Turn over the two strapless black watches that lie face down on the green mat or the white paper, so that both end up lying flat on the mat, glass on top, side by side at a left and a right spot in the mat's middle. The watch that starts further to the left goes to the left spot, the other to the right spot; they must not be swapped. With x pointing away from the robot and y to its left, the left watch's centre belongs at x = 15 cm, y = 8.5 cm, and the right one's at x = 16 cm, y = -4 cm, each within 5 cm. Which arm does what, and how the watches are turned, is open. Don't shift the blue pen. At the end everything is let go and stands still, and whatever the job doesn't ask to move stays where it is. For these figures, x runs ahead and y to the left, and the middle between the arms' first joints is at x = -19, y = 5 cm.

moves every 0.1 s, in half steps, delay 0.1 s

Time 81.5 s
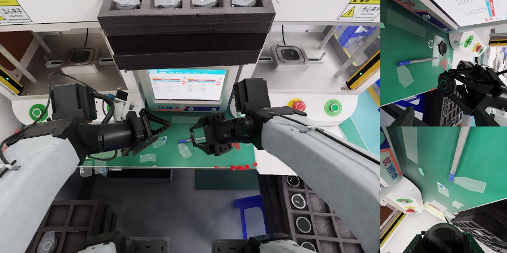C560 R500616308433570525525553419046 L479602304573554542557418507066

R501526527535490454500 L428504497513504545500
R502526530534492451500 L427504494509504544500
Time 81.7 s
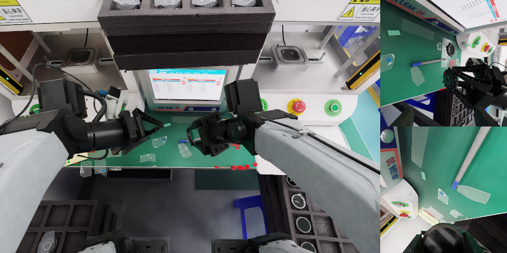C560 R498618309439574530533557425046 L474602304568560543565424505066

R502526532534492451500 L427502494509504544500
R504526532533494449500 L427502493507502543500
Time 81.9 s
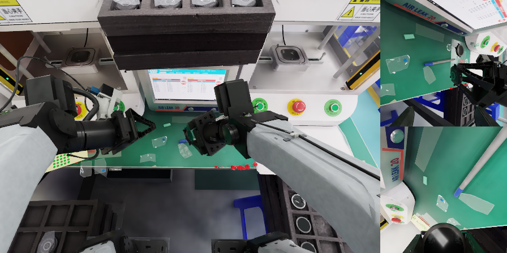C560 R496619311446577534542560432046 L469601303561566543572431503066

R506530531531494448500 L428504491505502543500
R508532533529494446500 L427504486502502544500
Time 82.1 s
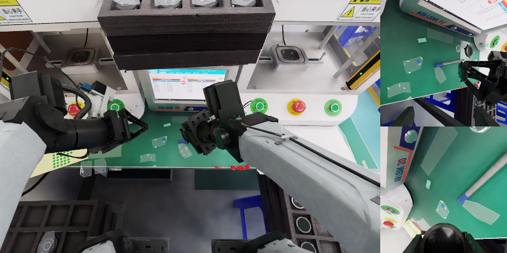C560 R495620313453579540551561439046 L464600303555571544579438502066

R508536533528494443500 L427502486502502544500
R507532535526494443500 L427502486501502542500
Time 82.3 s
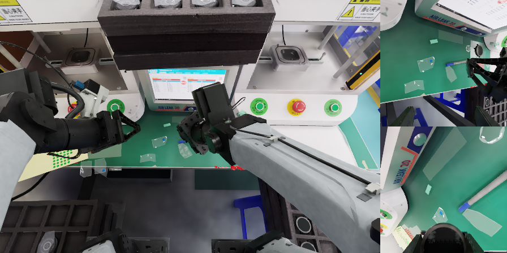C560 R494622314461580545559559446046 L459600302547576545585447501066

R508526539526492443500 L426502484499500541500
R506518545526492443500 L426502484499500541500
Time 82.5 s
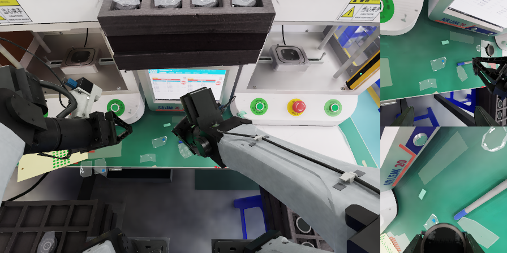C560 R493625315470583547569553450046 L453599301540580546590455500066

R500506552528490443500 L426502482499500541500
R497500557528488443500 L427500480499500541500
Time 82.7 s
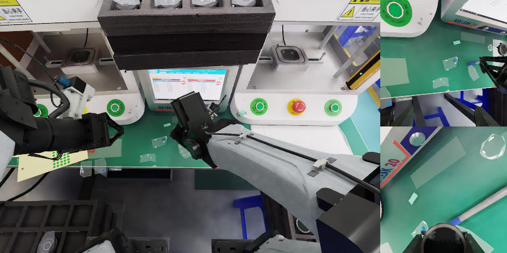C560 R493628316480584550577545455046 L448598300531583547594465500066

R497500555526486443500 L427500478497500541500
R498504553524484444500 L437500481495500540500
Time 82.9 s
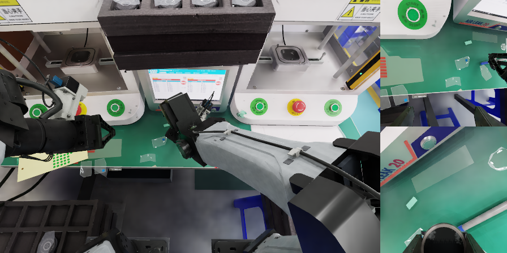C560 R492630318488584553585536461046 L443598299523585548597474500066

R496504551520482443500 L445502483495500540500
R497506549517480445500 L456504486495500534500
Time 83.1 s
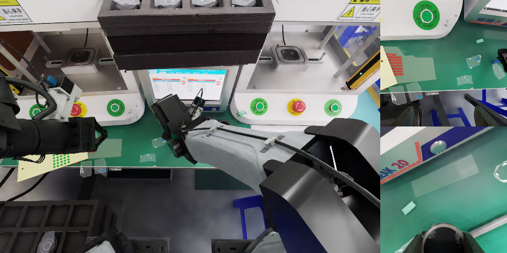C560 R491631320496583556591526467046 L439597298515587547599484499066

R498508545515480446500 L463504490496498528500
R503504536511486461500 L475508493497498520500
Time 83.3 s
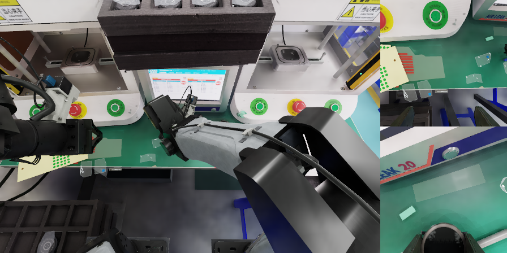C560 R490633323503581558595516474046 L436596297507588548600492499066

R504504532508490471500 L483512493495498511500
R502504532506494477500 L491514493495498505500
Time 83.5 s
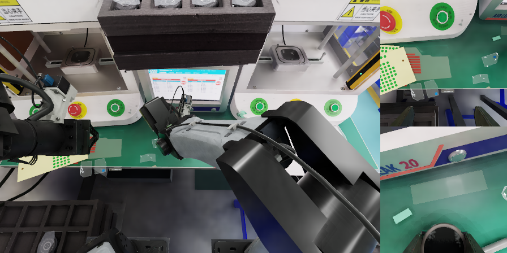C560 R491634324507580559597507478046 L434596297503588548600497499066

R500504531507496483500 L493516496
R499508525506498487500 L495516496
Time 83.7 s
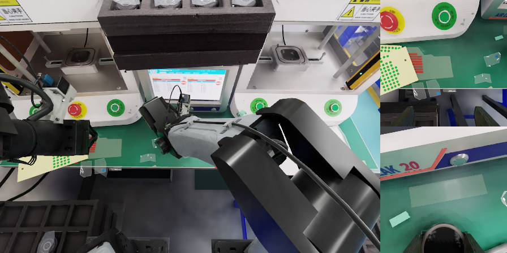C560 R491635325510580559598503480046 L434596297502588548600498499066

R498508522507498491500 L497516497
R497510520506500493500 L499516498
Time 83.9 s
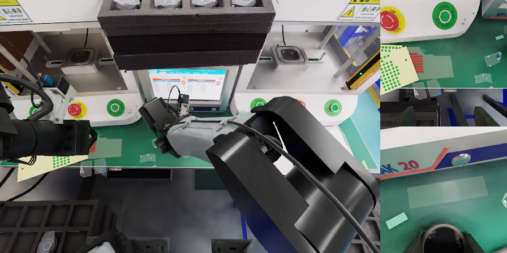C560 R491636325510580560598501481046 L434596297501588548600499499066

R500512516504500493500 L499516496
R502514515504502493500 L501516496
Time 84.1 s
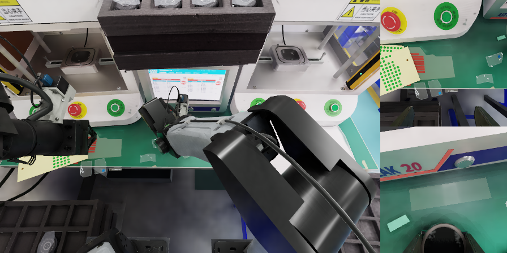C560 R491636326510579560598501482046 L433596297500588548600500500066

R503510513504502493500 L501512496
R503508511504502493500 L501508498
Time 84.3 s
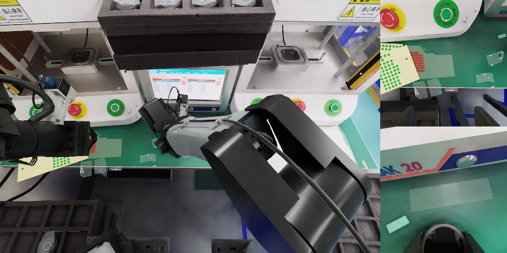C560 R490637326510579561598501482046 L433597296501588547600499500066

R503506511502502492500
R503508511502502494500
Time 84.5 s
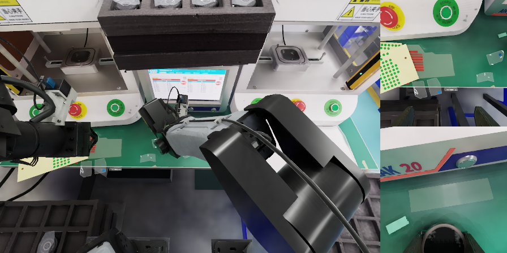C560 R490637326510579561598501482046 L433597296501589546600499500066

R503506511502502494500
R503506511502502494500
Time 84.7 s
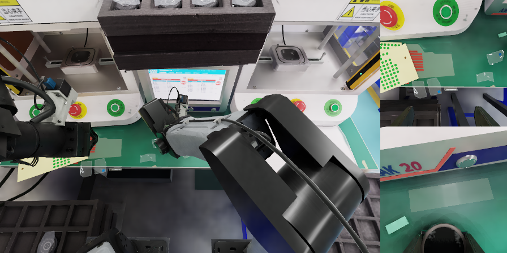C560 R491637326511579561598501482046 L433598296501589546600499500066

R501502511
R499502510
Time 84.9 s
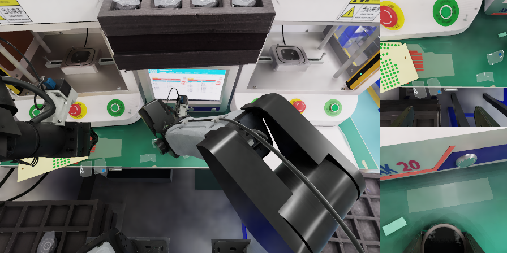C560 R491638326512579561598500481046 L433598296501589546600499500066

R500500508
R500502506
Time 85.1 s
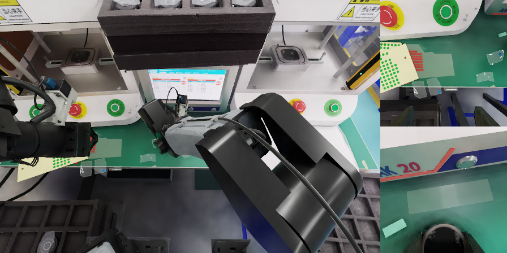C560 R491638327512578561598499481046 L433598296501589546600499500066

R501502504
hold
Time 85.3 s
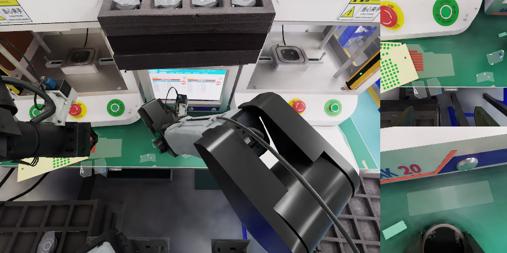C560 R491638327513578561598499481046 L433598296501589546600499500066

hold
hold
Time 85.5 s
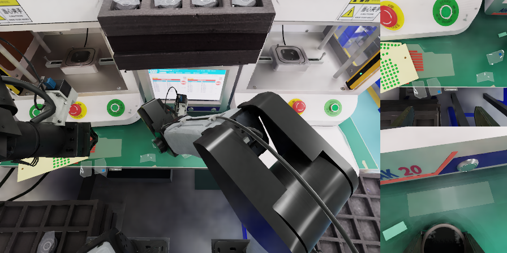C560 R491638327513578561598499481046 L433598296501589546600499500066

hold
R500500500500500500525
R498498499500498500525
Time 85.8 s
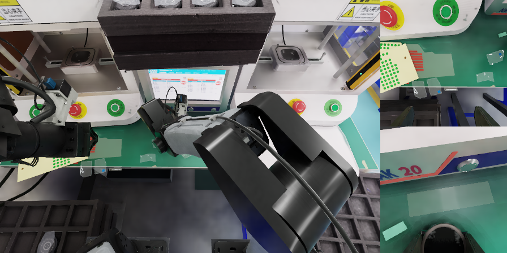C560 R491638327513578561598498481051 L433598296501589546600499500066

R498484499503498503513
R498470499507500506500
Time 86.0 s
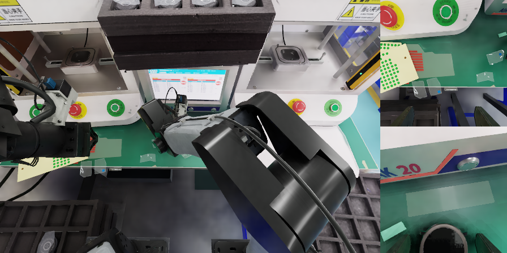C560 R491638327513578561598498481069 L433598296501589546600499500066

R499458496505496505500
R501446490505494505500
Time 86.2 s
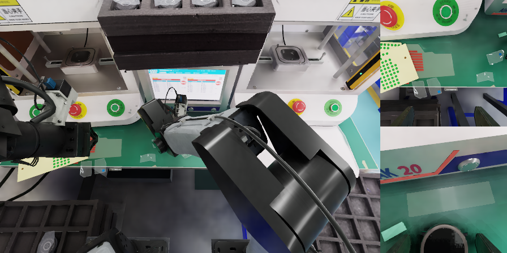C560 R491638328513578561598498481069 L433598296501589546600499500066

R508420469503486503500
R516406448501482502500
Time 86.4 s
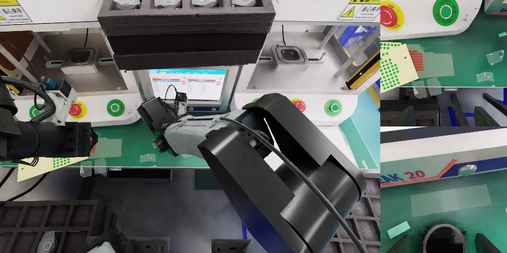C560 R491634327512577562598499483069 L433598296501589546600499500066

R526406428499478502500
R529418419498476501500
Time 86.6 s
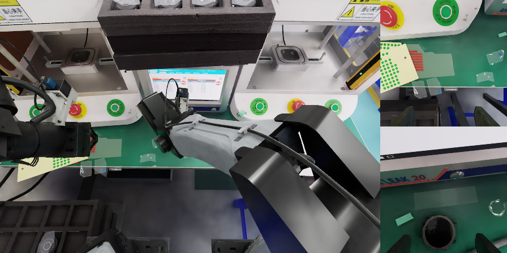C560 R493626324510577564599499486069 L433598296501589546600499500066

R522448427496476501500
R514470442496478501500
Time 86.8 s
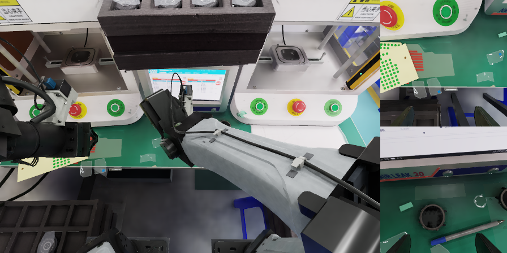C560 R495618319506576564600499491069 L433598296501589546600499500066

R507494458494484498500
R505504466494490498500
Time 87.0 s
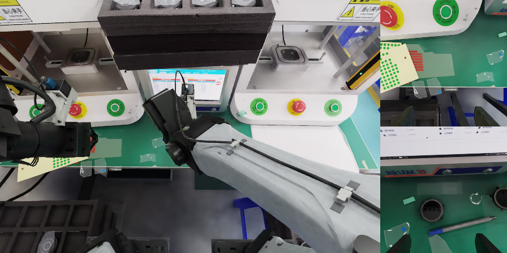C560 R496615317503576565600500495069 L433598296501589546600499500066

R501508473494492498500
R503506474494494500500
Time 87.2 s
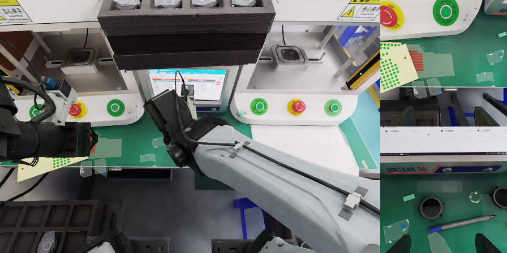C560 R496615316503576565600499497069 L433598296501589546600499500066

R502506476496494501500
R502504478496496501500
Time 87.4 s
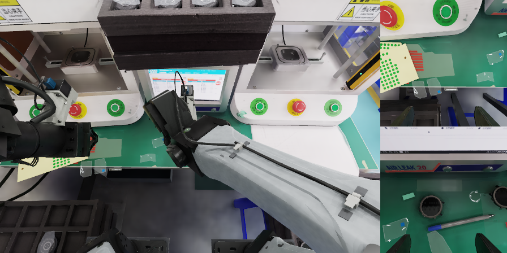C560 R496616315503577564600499497069 L433598296501589546600499500066

R502502484
R501500490
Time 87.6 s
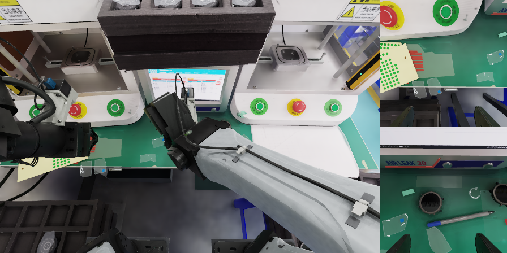C560 R496616314502578563600499498069 L433598296501589546600499500066

R502502494
hold
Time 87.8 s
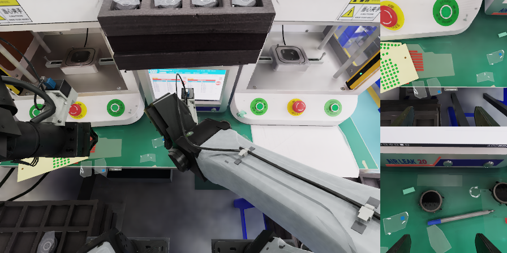C560 R496616313502578563600499499069 L433598296501589546600499500066

hold
hold
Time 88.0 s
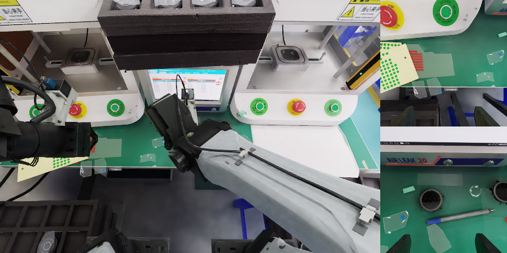C560 R496616313501578563600499499069 L433598296501589546600499500066

hold
hold
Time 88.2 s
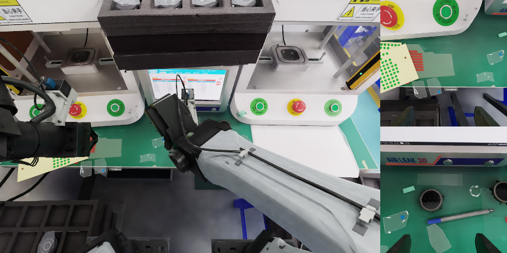C560 R496616313501578563600499499069 L433598296501589546600499500066

hold
hold
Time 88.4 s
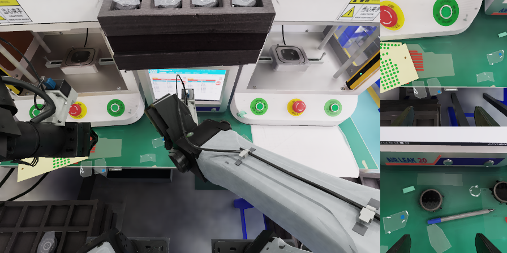C560 R496616313501578563600499499069 L433598296501589546600499500066

hold
hold
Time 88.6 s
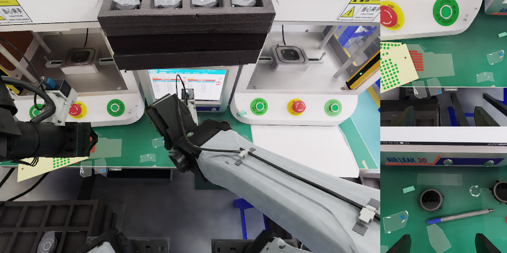C560 R496616313501578563600499499069 L433598296501589546600499500066

hold
hold
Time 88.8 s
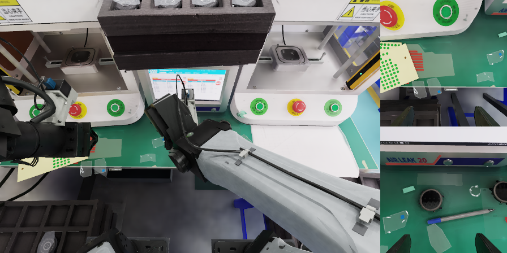C560 R496616313501578563600499499069 L433598296501589546600499500066

hold
hold
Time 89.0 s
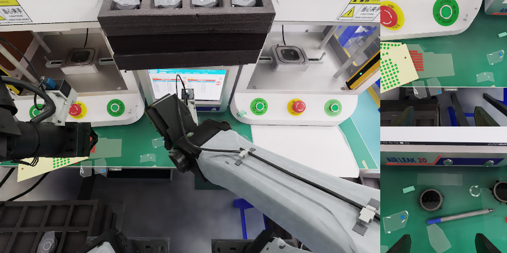C560 R496616313501578563600499499069 L433598296501589546600499500066

done
